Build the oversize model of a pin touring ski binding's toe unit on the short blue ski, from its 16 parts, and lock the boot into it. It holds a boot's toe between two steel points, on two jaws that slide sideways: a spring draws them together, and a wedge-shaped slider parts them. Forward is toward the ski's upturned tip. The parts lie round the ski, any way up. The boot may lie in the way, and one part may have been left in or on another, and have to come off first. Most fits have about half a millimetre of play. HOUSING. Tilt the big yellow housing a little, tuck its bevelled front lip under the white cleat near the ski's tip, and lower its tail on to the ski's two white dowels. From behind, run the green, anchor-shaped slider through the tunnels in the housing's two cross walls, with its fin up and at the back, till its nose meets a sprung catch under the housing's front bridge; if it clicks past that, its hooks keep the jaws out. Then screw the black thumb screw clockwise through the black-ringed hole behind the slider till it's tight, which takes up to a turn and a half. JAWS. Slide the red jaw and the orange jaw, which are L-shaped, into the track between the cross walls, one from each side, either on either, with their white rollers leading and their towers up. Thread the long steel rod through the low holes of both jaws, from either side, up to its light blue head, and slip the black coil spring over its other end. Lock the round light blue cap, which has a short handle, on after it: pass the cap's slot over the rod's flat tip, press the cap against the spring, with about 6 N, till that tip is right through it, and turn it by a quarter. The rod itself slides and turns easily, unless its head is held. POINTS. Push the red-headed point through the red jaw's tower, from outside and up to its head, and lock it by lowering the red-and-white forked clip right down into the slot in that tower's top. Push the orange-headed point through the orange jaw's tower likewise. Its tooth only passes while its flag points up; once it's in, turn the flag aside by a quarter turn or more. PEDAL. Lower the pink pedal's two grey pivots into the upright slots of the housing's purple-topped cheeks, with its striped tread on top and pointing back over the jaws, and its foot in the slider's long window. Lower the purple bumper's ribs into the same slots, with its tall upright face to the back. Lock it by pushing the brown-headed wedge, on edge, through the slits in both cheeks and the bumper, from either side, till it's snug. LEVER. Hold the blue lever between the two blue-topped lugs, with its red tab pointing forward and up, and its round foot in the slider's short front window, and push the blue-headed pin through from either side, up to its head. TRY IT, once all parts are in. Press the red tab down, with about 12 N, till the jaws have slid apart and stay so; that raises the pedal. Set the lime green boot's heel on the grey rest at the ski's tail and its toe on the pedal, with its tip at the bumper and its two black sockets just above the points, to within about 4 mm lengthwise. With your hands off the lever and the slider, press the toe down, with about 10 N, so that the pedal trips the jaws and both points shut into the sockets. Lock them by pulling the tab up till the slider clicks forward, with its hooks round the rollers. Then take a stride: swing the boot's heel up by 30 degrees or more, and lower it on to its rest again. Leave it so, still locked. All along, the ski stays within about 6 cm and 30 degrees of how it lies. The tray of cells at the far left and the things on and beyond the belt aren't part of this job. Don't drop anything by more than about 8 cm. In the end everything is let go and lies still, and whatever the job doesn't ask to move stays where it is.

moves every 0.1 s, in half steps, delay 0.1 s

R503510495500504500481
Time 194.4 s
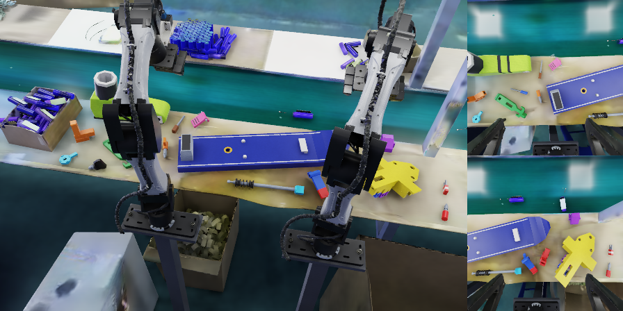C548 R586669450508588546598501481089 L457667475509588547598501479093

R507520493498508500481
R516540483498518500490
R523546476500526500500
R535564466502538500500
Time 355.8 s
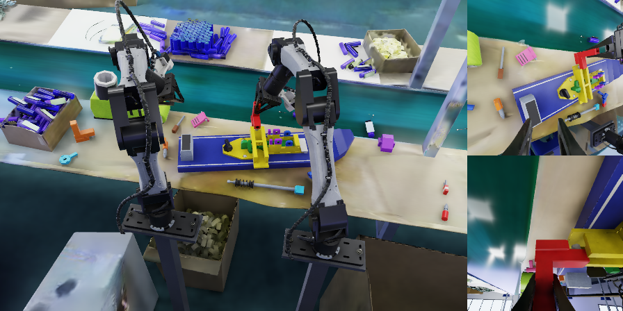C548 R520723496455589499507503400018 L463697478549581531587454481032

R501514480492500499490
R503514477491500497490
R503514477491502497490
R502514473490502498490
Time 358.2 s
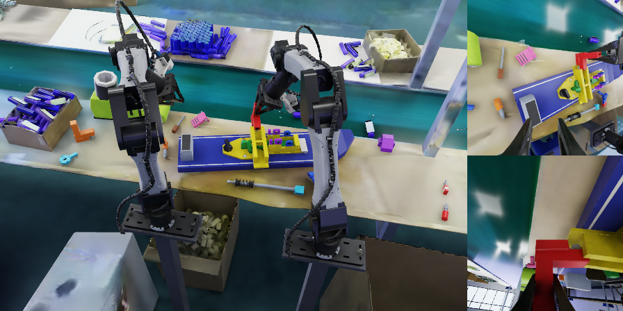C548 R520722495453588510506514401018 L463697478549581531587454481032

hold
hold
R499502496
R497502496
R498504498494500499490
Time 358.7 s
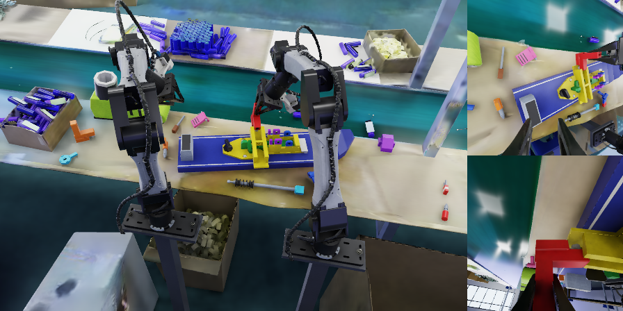C548 R520722495454588510507515401018 L463697478549581531587454481032

R496506499492500499490
R498508498490500500490
R498510500490500500490
R498524500490500500490
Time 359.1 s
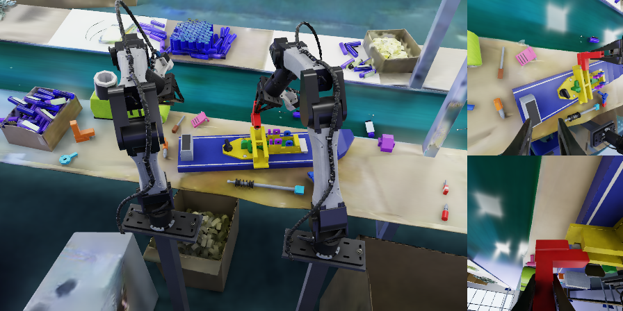C548 R520719495454588509507514401018 L463697478549581531587454481032

R498538500486500498490
R498544498486500498490
R498542502486502498490
R498538502488502498490
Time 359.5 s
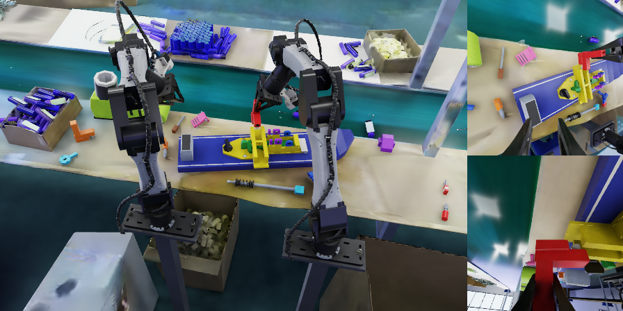C548 R520720495455589505507509401018 L463697478549581531587454481032

R499536504488502498490
R499536504488500498490
R498538502488502498490
R500540500488502498490
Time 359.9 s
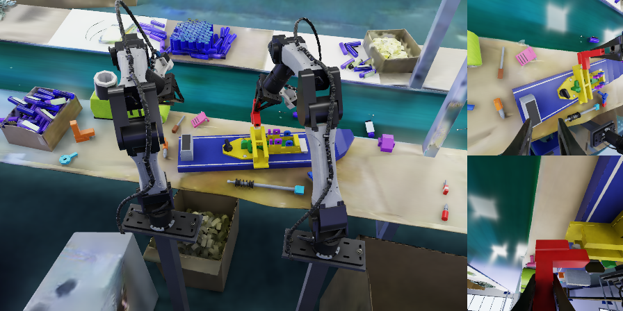C548 R520720496455589503507507400018 L463697478549581531587454481032

R500540500487502496490
R500540502487502496490
R501540504487502496490
R502542500485502496490
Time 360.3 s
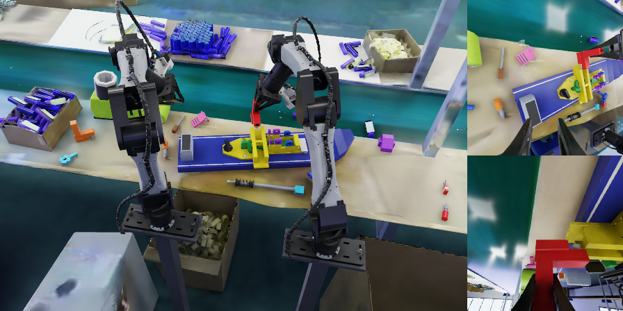C548 R520721497456590500507504400018 L463697478549581531587454481032

R502540500487502496490
R502540498489502496490
R502538498490502498490
R502536498491502497490
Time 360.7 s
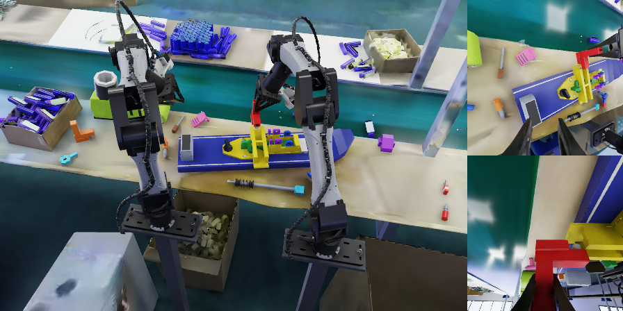C548 R520721496456590498507501400018 L463697478549581531587454481032

R502536500491502497490
R502534500493502497490
R500524500
R500510500
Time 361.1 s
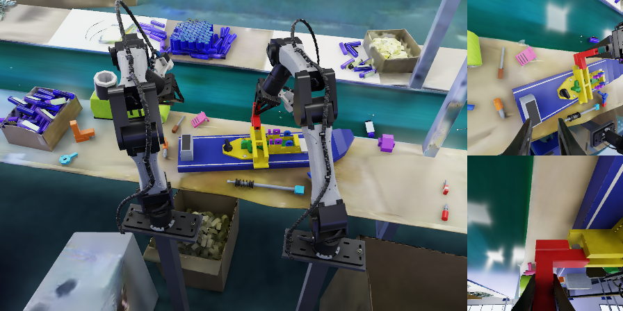C548 R520725496457590496506498400018 L463697478549581531587454481032

R500504500
hold
hold
hold
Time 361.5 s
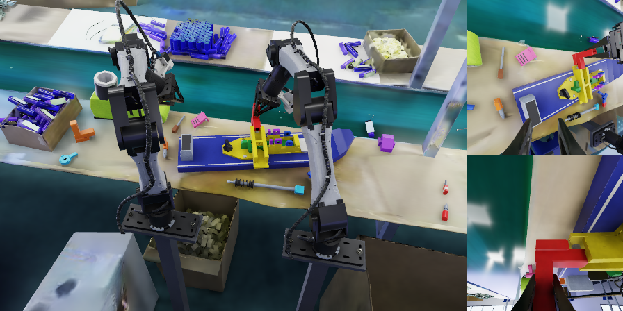C548 R520726496457590496505498400018 L463697478549581531587454481032

hold
R500498500
R502498500502498500490
hold
R502498498
R501498496
R501498494
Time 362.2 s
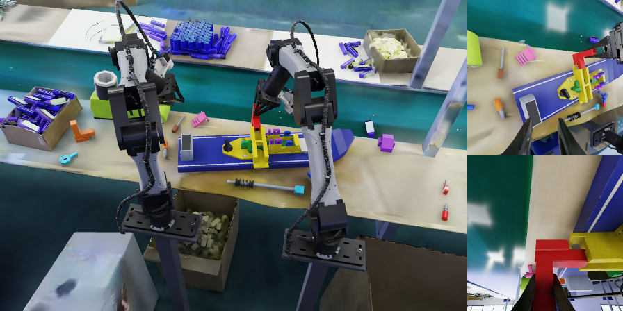C548 R520726496457590497505499400018 L463697478549581531587454481032

R501498494
R501498492
R502498486
R501500480496498501490
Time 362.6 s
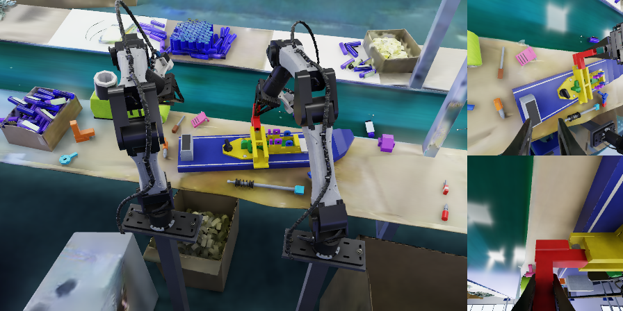C548 R520725496457590497505500400018 L463697478549581531587454481032

R502500475494498499490
R501500478494498499490
R502502473490498500490
R503502467488498498490
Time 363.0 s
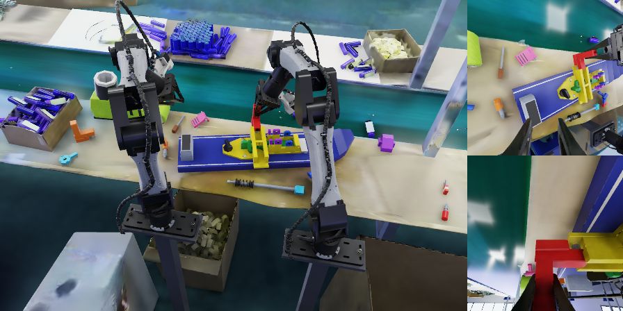C548 R520725496456590499505501400018 L463697478549581531587454481032

R502504461486498498490
R504504461486498498490
R503506455483498496490
R505506451481498497490
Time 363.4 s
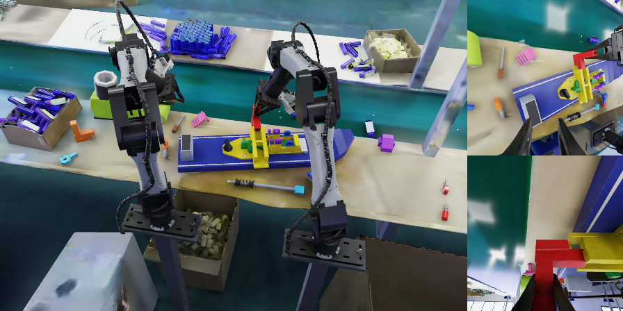C548 R520725495456590500505503400018 L463697478549581531587454481032

R504508445479498495490
R504508445477498495490
R505510441475498496490
R504510435471498494490
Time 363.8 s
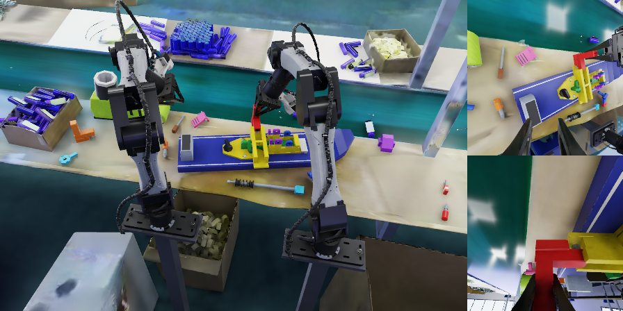C548 R520725495456590501505504400018 L463697478549581531587454481032

R505510428471498494490
R505510428469498495490
R506512422467498495490
R506512418465498493490
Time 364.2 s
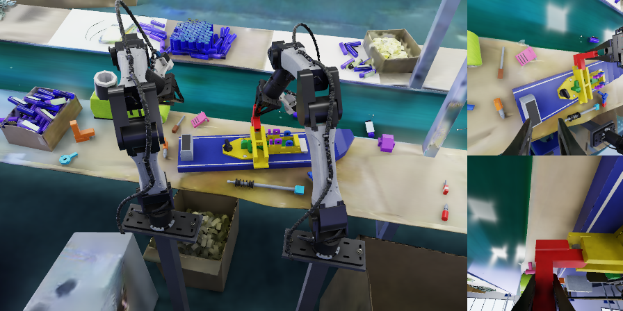C548 R520725495456590502505505400018 L463697478549581531587454481032

R507514412463498494490
R507514412463498494490
R506514408461498494490
R507514410463498494490
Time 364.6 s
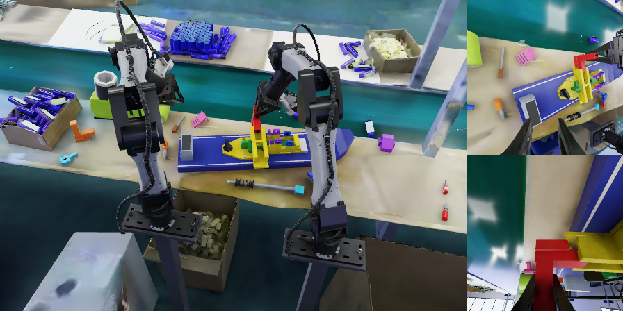C548 R521725492456590501505503400018 L463697478549581531587454481032

R505512414467498493490
R506512418469498495490
R505512414467498495490
R507512410465498493490
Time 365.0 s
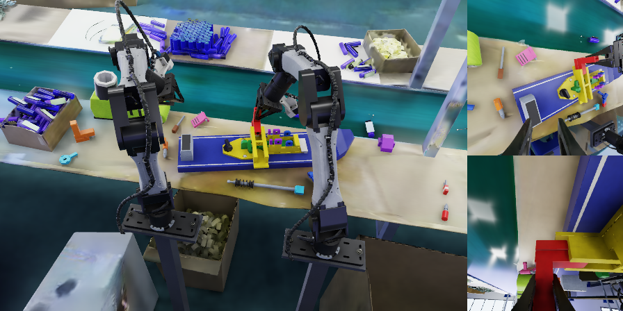C548 R521725491456590502505505400018 L463697478549581531587454481032

R506512404463498494490
R507512400461496494490
R506514394461496494490
R507514390457496494490
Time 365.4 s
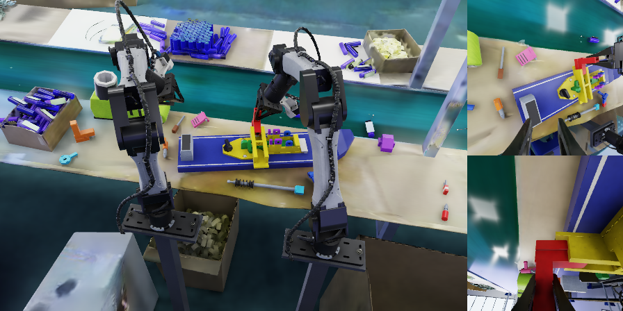C548 R521724491456589505505508400018 L463697478549581531587454481032

R507514386454496493490
R500500500500500500490
hold
hold
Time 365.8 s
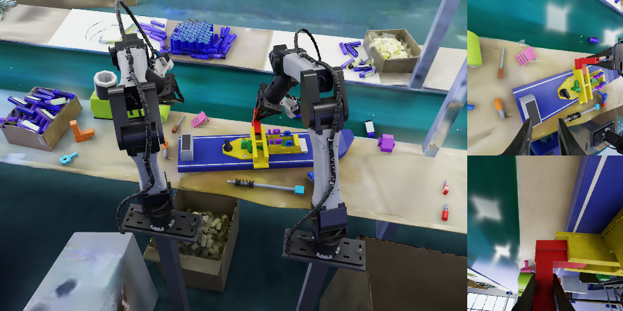C548 R521724491456589507504510401018 L463697478549581531587454481032

hold
R499502494496500499490
R499502492492498499490
R498502490490498500490
R498504488488498498490
R500504484486498498490
R499504482484498498490
R499504480484498498490
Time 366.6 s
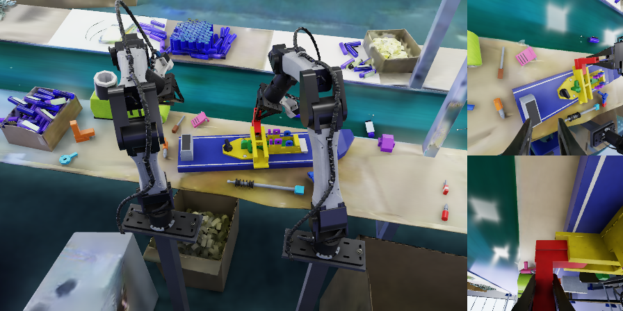C548 R521725491456590504505507400018 L463697478549581531587454481032

R499504478482498499490
R498506474482498499490
R500506472479498497490
R499506470479498497490
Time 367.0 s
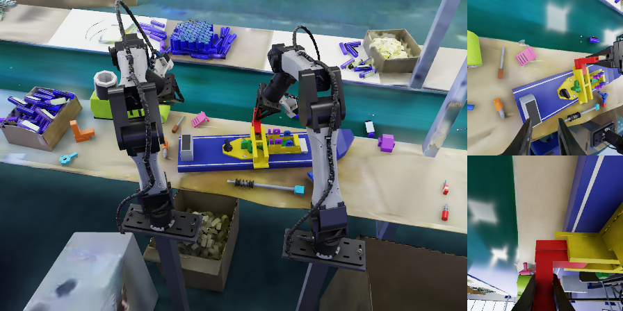C548 R521725491457590502505504400018 L463697478549581531587454481032

R499506468477496497490
R499508464475496498490
R498508462475496498490
R499508456475498498490
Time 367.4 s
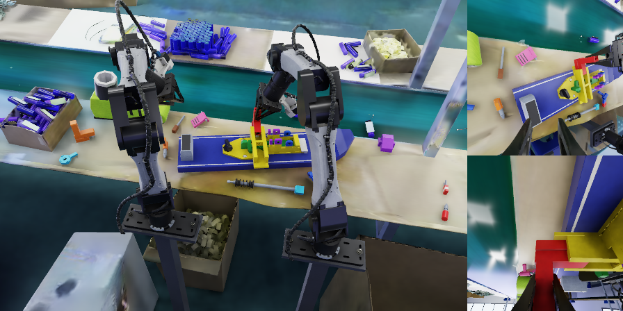C548 R521725491458591499505501400018 L463697478549581531587454481032

R500508449475498498490
R499508443473498498490
R501508439471498498490
R500508435471498498490
R501508429471498498490
R503508425471498498490
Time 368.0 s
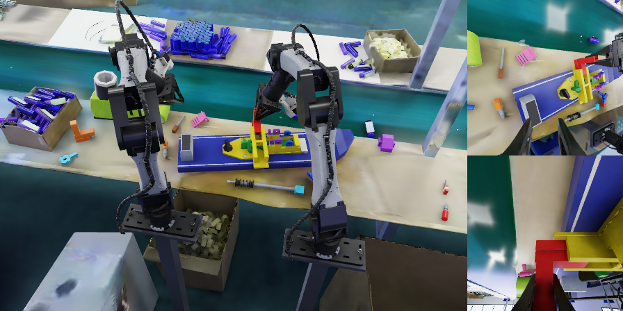C548 R521725491458591499505501400018 L463697478549581531587454481032

R502508419471498496490
R503510415469498497490
R503510411467498497490
R504510406465498497490
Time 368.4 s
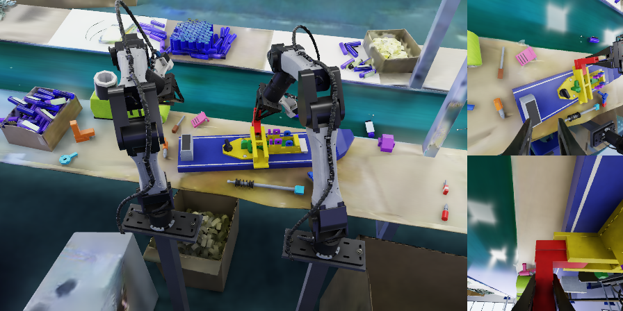C548 R521725491457590502505505400018 L463697478549581531587454481032

R503510400463498496490
R504512396461498496490
R506512392459498496490
R505512388457498496490
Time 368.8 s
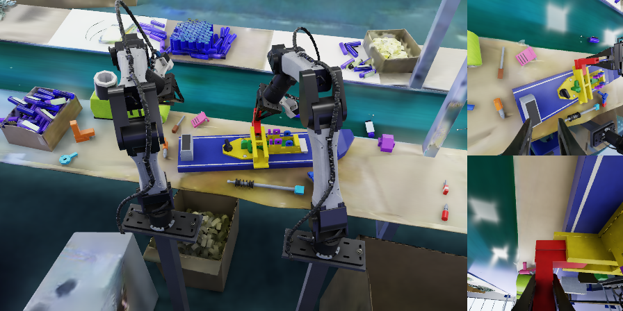C548 R521725490457590505505508400018 L463697478549581531587454481032

R504512382455498497490
R500500500500500500490
hold
hold
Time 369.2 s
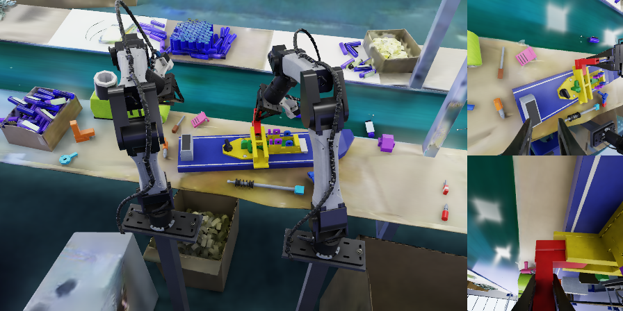C548 R521724490457590507504510401018 L463697478549581531587454481032

hold
hold
R499500496
R499500496
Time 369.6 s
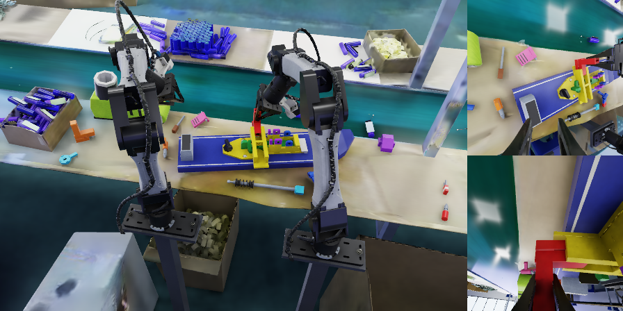C548 R521724490457590507504509400018 L463697478549581531587454481032

R499500496
R499500496
R501500492496500501490
R500502488492500501490
R500502486490498500490
R501504482486498500490
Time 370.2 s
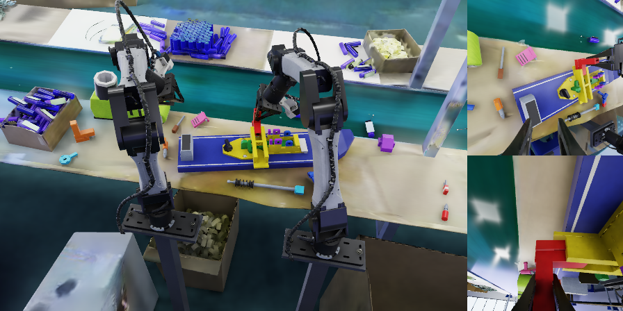C548 R521725490458590506504508400018 L463697478549581531587454481032

R501504478484500500490
R501504478484500500490
R500504476482500501490
R502504473482500501490
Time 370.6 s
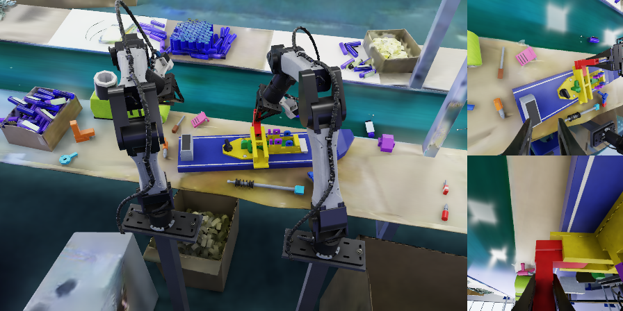C548 R521725489458591501506504400018 L463697478549581531587454481032

R502504471480500501490
R502504475482502501490
R502504473480500501490
R502506471480500501490
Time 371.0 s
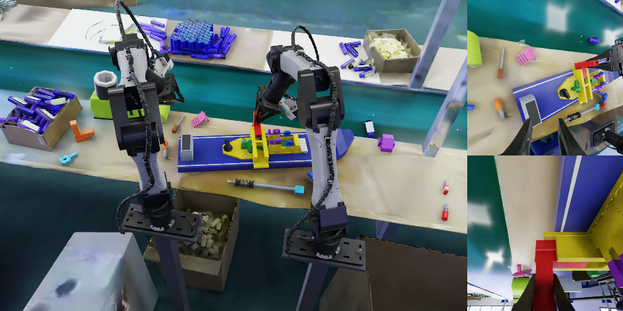C548 R521725488458591497506499400018 L463697478549581531587454481032

R503506467478500501490
R502506463476500500490
R504508457476502502490
R503506451478502501490
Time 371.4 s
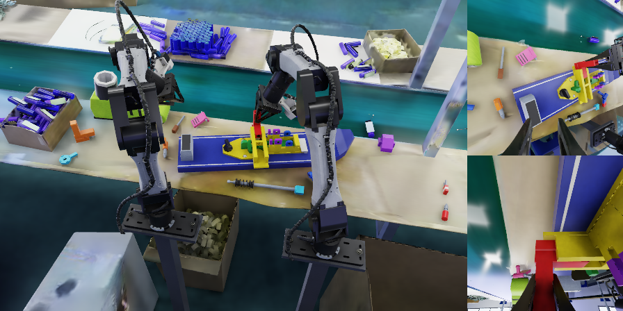C548 R521725488459591494507497400018 L463697478549581531587454481032

R503508451478502501490
R504508447478502501490
R505508441478502501490
R505508439478502501490
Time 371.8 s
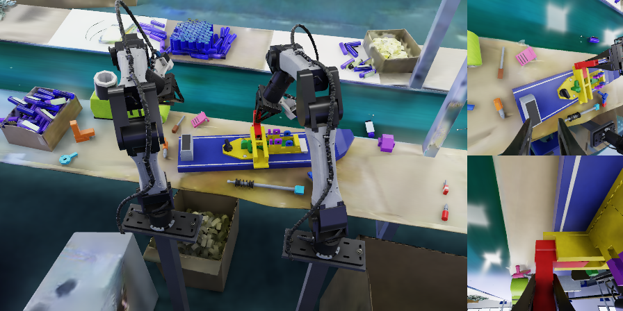C548 R521725488458591496507498400018 L463697478549581531587454481032

R504508435476502500490
R505508428476502500490
R503508429473502498490
R505508424471500498490
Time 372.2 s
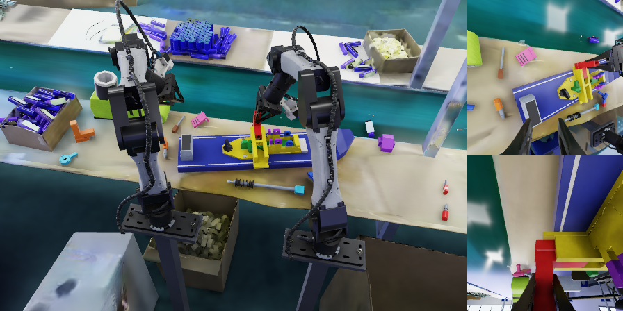C548 R521725487457590498506500400018 L463697478549581531587454481032

R504510420469500499490
R504510420471500498490
R505510414469500497490
R505510410467500497490
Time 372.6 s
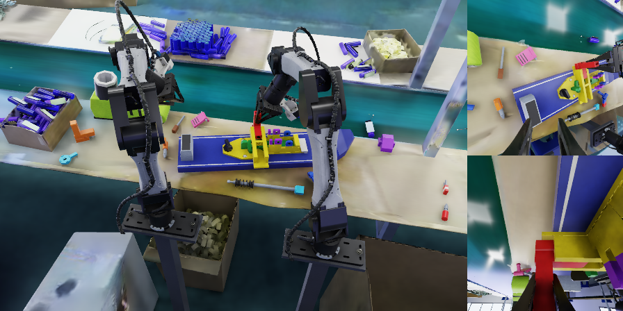C548 R521725487457590499506502400018 L463697478549581531587454481032

R507510410467500497490
R506510404465500495490
R507510398463500496490
R507512398461498496490
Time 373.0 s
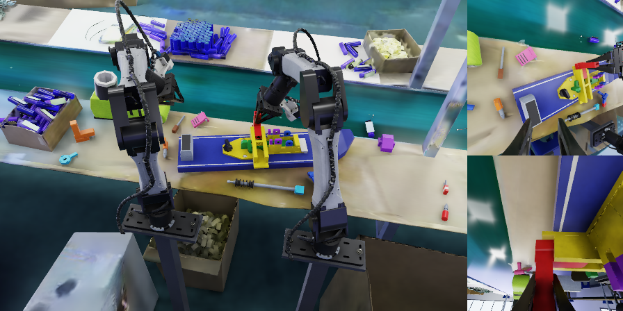C548 R521725487456590502506504400018 L463697478549581531587454481032

R506510404463498496490
R500500500500500500490
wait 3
R501502492494500501490
R500502486490500500490
R501504480488500500490
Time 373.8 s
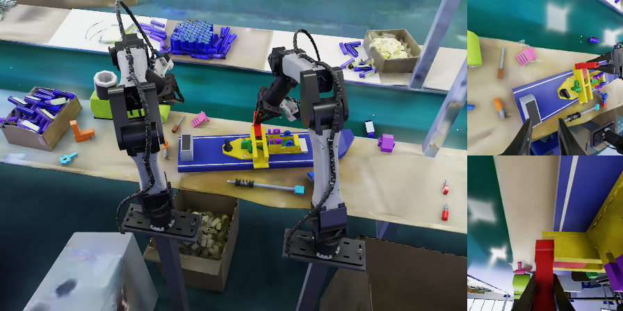C548 R521725487456590501505504400018 L463697478549581531587454481032

R502504473484500500490
R501504467482500501490
R502506461478498499490
R501506455474498500490
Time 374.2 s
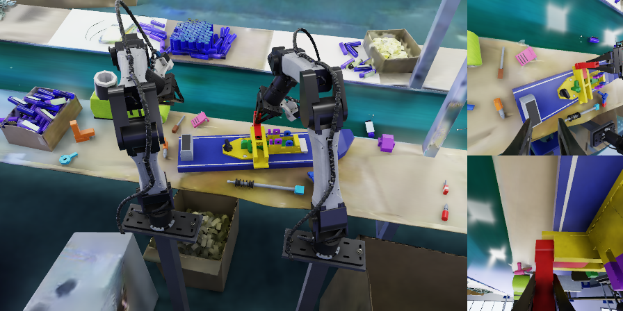C548 R521725487457590500506503400018 L463697478549581531587454481032

R503506451472500500490
R504508447470502501490
R504508445470500501490
R503508443470500501490
